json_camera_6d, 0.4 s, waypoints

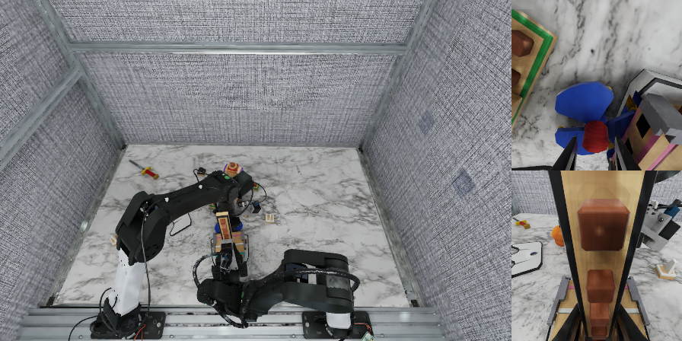R -86 246 811, -12 -62 77, 99 -10 7, 31. L -97 197 902, -3 65 76, 33 73 -60, 35. Camera 869, 1 -64 -77
{"right": {"position": [-0.086, 0.246, 0.811], "rotation": [-0.033, -0.774, -0.632, 0.992, -0.100, 0.071], "gripper": 0.031}, "left": {"position": [-0.097, 0.197, 0.902], "rotation": [0.945, -0.232, 0.231, 0.326, 0.728, -0.603], "gripper": 0.035}}

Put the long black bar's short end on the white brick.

{"right": {"position": [-0.086, 0.246, 0.811], "rotation": [-0.028, -0.775, -0.631, 0.992, -0.098, 0.076], "gripper": 0.060}, "left": {"position": [-0.136, 0.159, 0.841], "rotation": [0.947, -0.244, 0.207, 0.320, 0.740, -0.591], "gripper": 0.053}}
